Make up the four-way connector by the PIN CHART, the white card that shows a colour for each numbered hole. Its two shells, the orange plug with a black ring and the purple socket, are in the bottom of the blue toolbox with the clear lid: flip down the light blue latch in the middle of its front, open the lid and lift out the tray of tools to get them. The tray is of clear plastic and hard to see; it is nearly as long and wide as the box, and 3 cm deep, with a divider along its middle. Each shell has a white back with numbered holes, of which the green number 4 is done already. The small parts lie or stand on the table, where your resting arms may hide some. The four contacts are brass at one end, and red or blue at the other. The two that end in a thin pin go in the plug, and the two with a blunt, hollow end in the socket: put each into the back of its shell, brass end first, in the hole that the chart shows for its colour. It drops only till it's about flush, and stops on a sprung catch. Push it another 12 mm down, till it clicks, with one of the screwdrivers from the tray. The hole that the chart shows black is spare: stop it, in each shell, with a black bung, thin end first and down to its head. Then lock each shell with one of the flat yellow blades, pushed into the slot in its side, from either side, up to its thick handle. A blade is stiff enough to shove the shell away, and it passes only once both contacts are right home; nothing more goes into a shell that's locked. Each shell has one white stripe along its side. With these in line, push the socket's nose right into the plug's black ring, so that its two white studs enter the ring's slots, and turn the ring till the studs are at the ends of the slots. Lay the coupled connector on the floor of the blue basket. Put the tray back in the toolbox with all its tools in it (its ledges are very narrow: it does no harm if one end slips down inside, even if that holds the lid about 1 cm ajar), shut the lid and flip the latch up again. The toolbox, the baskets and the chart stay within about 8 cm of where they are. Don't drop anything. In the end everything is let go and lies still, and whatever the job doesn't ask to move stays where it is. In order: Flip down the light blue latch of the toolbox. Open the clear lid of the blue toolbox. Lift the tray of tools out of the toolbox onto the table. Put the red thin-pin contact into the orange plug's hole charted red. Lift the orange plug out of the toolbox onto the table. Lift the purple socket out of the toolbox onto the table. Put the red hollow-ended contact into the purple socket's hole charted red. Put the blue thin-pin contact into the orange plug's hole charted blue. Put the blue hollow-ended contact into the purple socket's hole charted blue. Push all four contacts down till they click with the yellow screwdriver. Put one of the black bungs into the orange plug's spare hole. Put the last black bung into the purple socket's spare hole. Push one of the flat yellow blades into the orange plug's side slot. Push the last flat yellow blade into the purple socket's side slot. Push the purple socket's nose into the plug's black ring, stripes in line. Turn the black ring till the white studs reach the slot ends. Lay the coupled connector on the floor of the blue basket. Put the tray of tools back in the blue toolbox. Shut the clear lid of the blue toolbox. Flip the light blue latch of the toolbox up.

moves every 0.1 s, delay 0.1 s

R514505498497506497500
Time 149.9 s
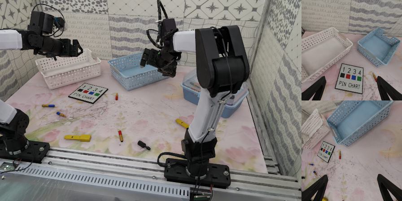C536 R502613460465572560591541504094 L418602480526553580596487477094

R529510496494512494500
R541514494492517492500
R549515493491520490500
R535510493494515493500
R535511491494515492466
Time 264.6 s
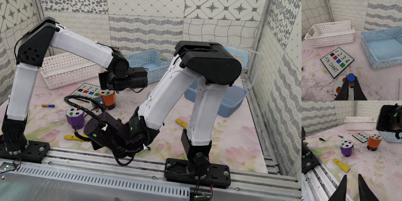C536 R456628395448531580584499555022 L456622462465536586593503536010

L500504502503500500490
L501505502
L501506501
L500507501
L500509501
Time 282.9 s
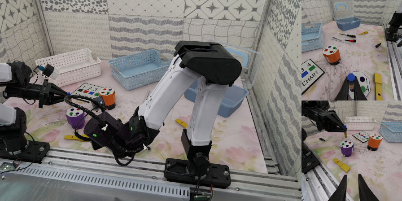C536 R456628395448531580584499555022 L425626430593532519519502402010

L500510498
L500508498
L500505498
L500505498
L500505497
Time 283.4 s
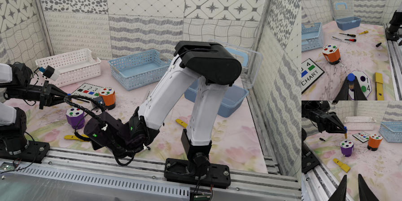C536 R456628395448531580584499555022 L425628430593532519519501402010

L500504498
L500503499
hold
hold
hold
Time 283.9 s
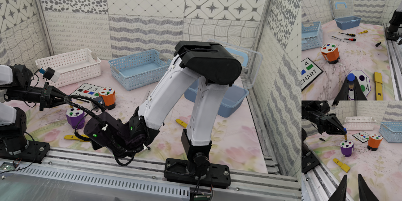C536 R456628395448531580584499555022 L425629429593532518519501402010

L499503500499499499490
L498506501498499498490
L498509501
L499510501
L500509501
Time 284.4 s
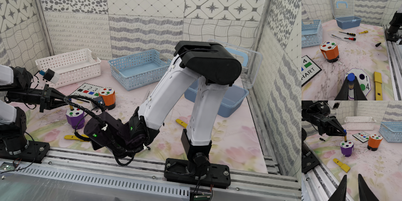C536 R456628395448531580584499555022 L425632429593531518520495402010

L500508501503501501490
L500508501
L500509501
L500508501
L499505501
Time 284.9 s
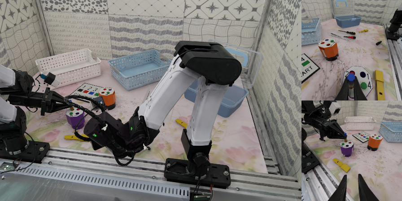C536 R456628395448531580584499555022 L425634429593531518520497402010

L499502501
hold
hold
hold
L500500501501500500514
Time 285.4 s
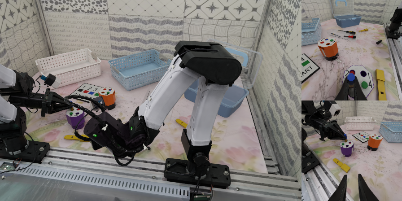C536 R456628395448531580584499555022 L425635429593531518519499402010

L500500501500500500512
L500500501500500500511
hold
hold
hold
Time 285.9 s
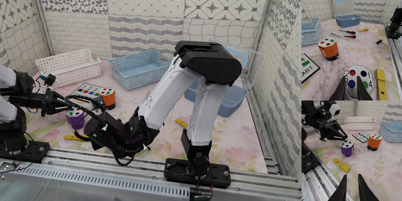C536 R456628395448531580584499555022 L425635429593531518519499402021

L500491501
L500482501
L503478509497499504500
L506479515494498509500
L514485524489496512500
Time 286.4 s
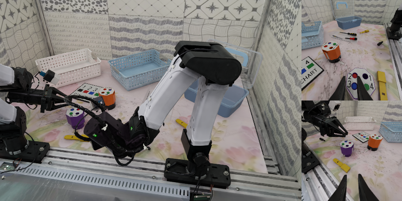C536 R456628395448531580584499555022 L425630431593531519519501402021

L518491532486494515500
L517494536487491515500
L521495540489487515512
L526497539491485515512
L530496538493484514507
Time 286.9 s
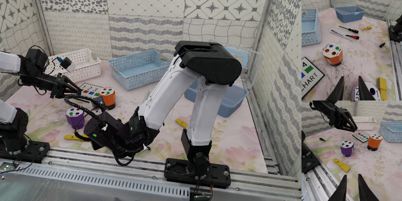C536 R456628395448531580584499555022 L434627439587548512520489403029

L532495540495481513500
L533496539496479512500
L535496537497479511500
L537496536499478510500
L538495535500478509500
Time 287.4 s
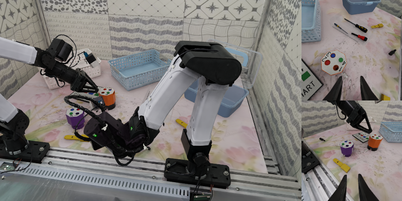C536 R456628395448531580584499555022 L448628447575564515533483407033

L539495533501478508500
L540495531502477506500
L541496529503476506500
L541497526503476505500
L542497525504476504500
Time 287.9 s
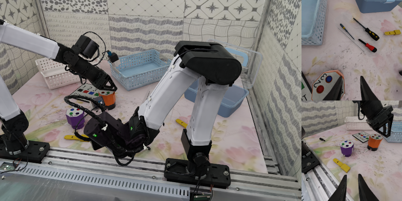C536 R456628395448531580584499555022 L465631452563574524550485415033

L541498523504476503500
L541499521504476503500
L541501519505475503500
L540503516505475503500
L538506513505475504500
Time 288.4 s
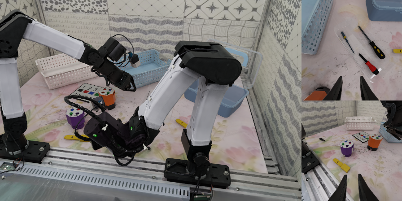C536 R456628395448531580584499555022 L485635456550578537569490428033

L536508511506475503500
L535510510506475503500
L532511508507475503500
L531512507508475502500
L527512505508476502500
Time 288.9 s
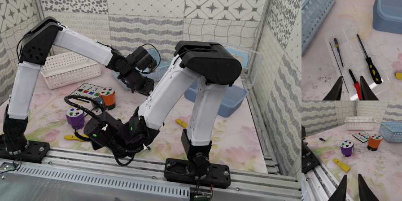C536 R456628395448531580584499555022 L501640457538579548582495442033

L522511504508477502500
L515507505508480502500
L509505505508483501500
L505504504508485501500
L505504504507487501500
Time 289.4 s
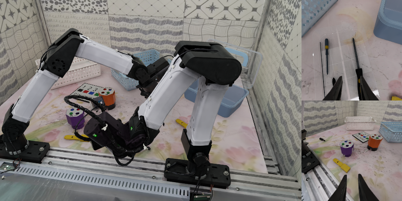C536 R456628395448531580584499555022 L511646456527578557591499458033

L506504503507489501500
L505503502507490501500
L503502502507491501500
L504501502507491501500
L504501502507491501500
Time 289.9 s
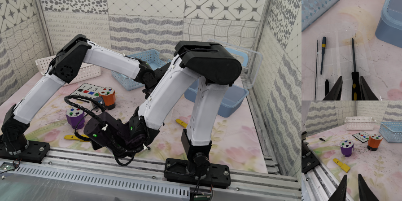C536 R456628395448531580584499555022 L514649456522576561594500467033

L503500502507492501500
L500500501506494501500
L498499502506495502500
L498497503506496501500
L498497503506496501500
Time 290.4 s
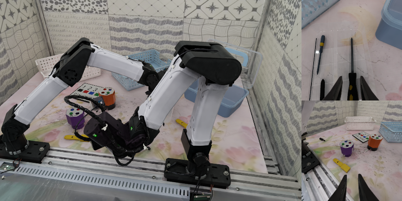C536 R456628395448531580584499555022 L515650456520576562595500470033

L499497503506496501500
L499497503506496501500
L499498502505497501500
L499498502504498501500
L498498502
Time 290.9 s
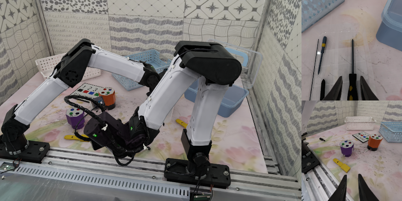C536 R456628395448531580584499555022 L515649456518573566596502472033

L499499502
hold
hold
hold
hold
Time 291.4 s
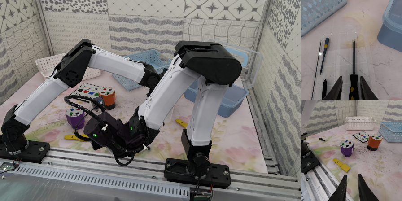C536 R456628395448531580584499555022 L515649457517572567596503473033

L502506498
L504511497499501500500
L505514496
L505513496
L505509497
L506506498500501497500
L504507499500501497500
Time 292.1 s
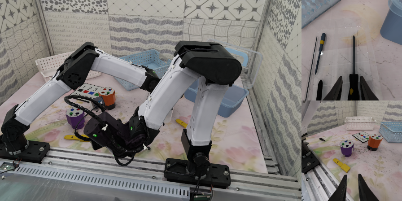C536 R456628395448531580584499555022 L515653456516573567596504472033

L503511498
L501514498
L500513497499501500495
L499511497499501500495
L499508497
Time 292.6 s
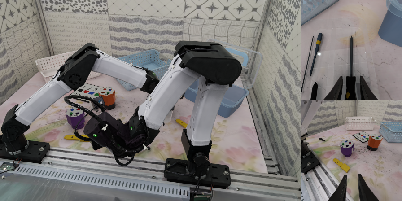C536 R456628395448531580584499555022 L516655456517572567596502473030

L499507497
L499506497
L498506497
L499505497499501501478
L499503498499501501478
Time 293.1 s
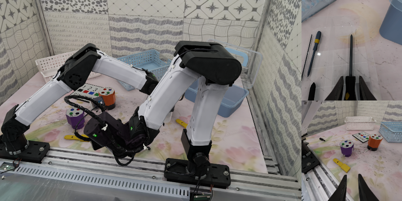C536 R456628395448531580584499555022 L516656456518572567596502472019

L500501499499501500488
L500501499499501500488
L500501499499501500488
hold
hold
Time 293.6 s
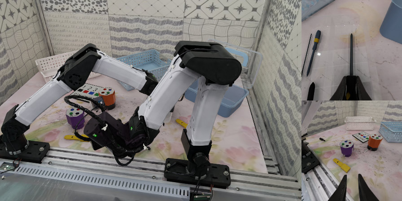C536 R456628395448531580584499555022 L516656456518572567596502472019

hold
hold
L499490499501500497490
L499478499504499494490
L499466499503499495490
L501455500502499497490
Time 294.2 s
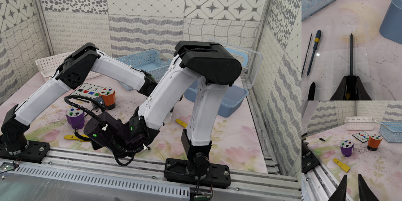C536 R456628395448531580584499555022 L515656455519571568596501472019

L503443502502499497490
L505431504502499496490
L502428506500497494490
L496432507498495493490
L486441508492491491490
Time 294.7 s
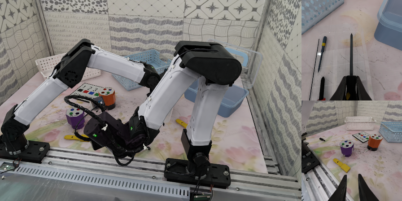C536 R456628395448531580584499555022 L516647454518573566596502471019

L478449510487488489490
L472454512484485487490
L468454515482483486490
L468455513482483485490
L469457509481483485490
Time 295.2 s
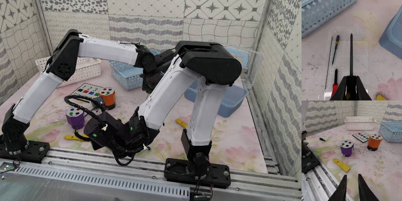C536 R456628395448531580584499555022 L508637457516583554598490485019

L470460506481483485490
L469464504480483486490
L468467503480483487490
L467467502480483487490
L467467501480483488490
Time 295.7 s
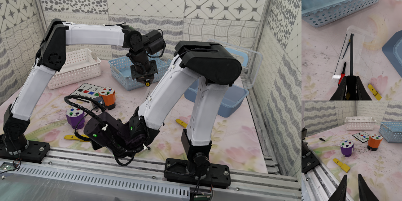C536 R456628395448531580584499555022 L496628460520592533596475512019

L468466501480483488490
L469466500480483487490
L469465499480483487490
L469464498481483487490
L469464498481483488490
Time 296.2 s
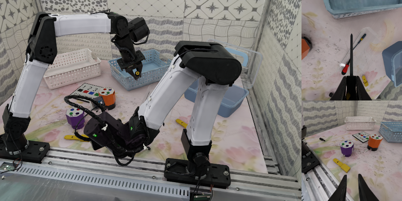C536 R456628395448531580584499555022 L485622462527595514587470539019

L469466497480484488490
L470467496480484488490
L470467495480483488490
L470466494480483489490
L470466493480483489490
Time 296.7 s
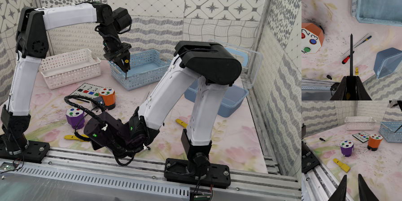C536 R456628395448531580584499555022 L475615464536593499574472561019

L470467493479484489490
L470468492479484488490
L471469491479484488490
L471473490479484489490
L472475489479484489490
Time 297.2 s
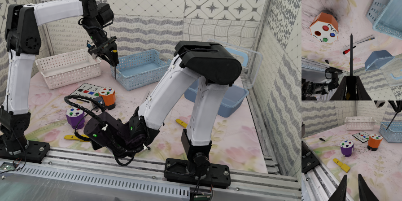C536 R456628395448531580584499555022 L463609465549586484555484582019

L474482489479485490490
L477487489481486491490
L485487490486490493490
L490489491489492494490
L493489493492494494490
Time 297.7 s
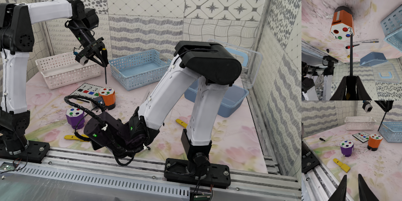C536 R456628395448531580584499555022 L455610464558578475541499591019

L493489493494494495490
L494489496497495495490
L497488497500497496490
L498489498501498496490
L499491499501498496490
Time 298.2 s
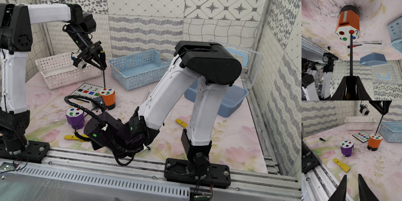C536 R456628395448531580584499555022 L453613462560575472538504592019

L498493499501498497490
L498489499501498497490
L498487500502498497490
L498487500501498497490
L498488500501498498490
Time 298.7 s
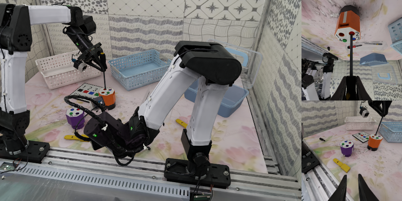C536 R456628395448531580584499555022 L453614462560575472538504592019

L497487500501498498490
L497488500501498498490
L497488499501498498490
L499489499
L500493498
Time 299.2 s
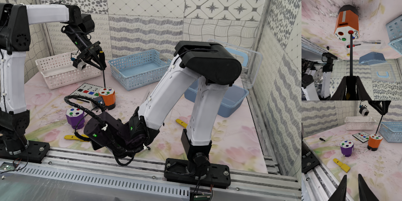C536 R456628395448531580584499555022 L453612462562574475537501593019

L500498499
hold
hold
L498503500
L497505501
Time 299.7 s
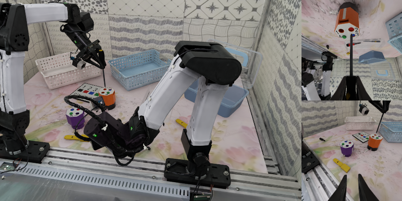C536 R456628395448531580584499555022 L453611462562574474536502593019

L497508501
L498511500
L498514500500501501490
L499514501501501502490
L499514503
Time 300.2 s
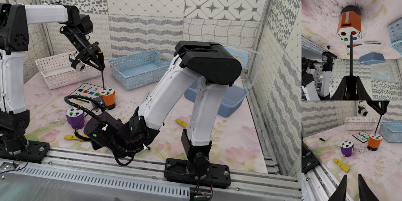C536 R456628395448531580584499555022 L452613461562574473535504593019

L498516503502501503490
L497517503501501503490
L496518502501501504490
L496520502501501504490
L496522502501501505490
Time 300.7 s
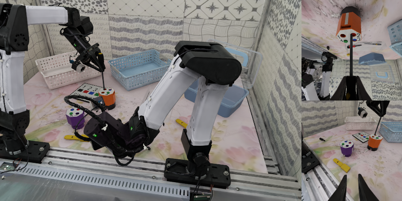C536 R456628395448531580584499555022 L452615462563573473535504593019

L495523502501501506490
L495522502501501506490
L495521502501501506490
L495519502501501506490
L495517502501501505490
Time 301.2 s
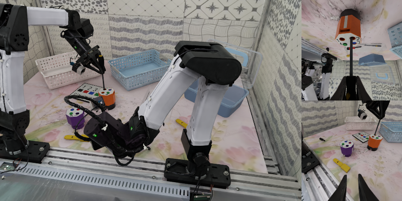C536 R456628395448531580584499555022 L452617462562574474535504594019

L495517502501501505490
L495517501501501505490
L495517501501501505490
L496516501500501505490
L496516502500501505490
L496516501500501505490
